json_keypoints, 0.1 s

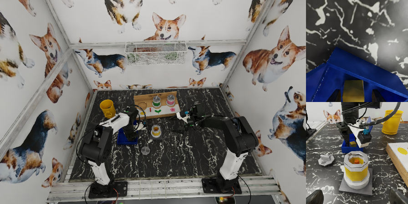R 325 -65 115, -5 98 -21, 100 5 1, 80. L 292 201 25, -1 1 -100, -87 -49 0, 41. Camera -119 58 878, 64 -1 -77, -3 -100 -1
{"right": {"points": [330.8, -181.7, 140.3, 275.3, -67.1, 114.3, 374.9, -62.0, 115.4]}, "left": {"points": [293.3, 199.7, 145.4, 265.7, 185.8, 25.5, 318.7, 215.3, 25.2]}}

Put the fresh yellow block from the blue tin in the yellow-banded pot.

{"right": {"points": [330.6, -181.7, 140.4, 275.4, -67.0, 114.3, 374.8, -62.1, 115.4]}, "left": {"points": [295.1, 199.0, 142.7, 269.1, 184.3, 22.5, 322.8, 214.1, 22.9]}}
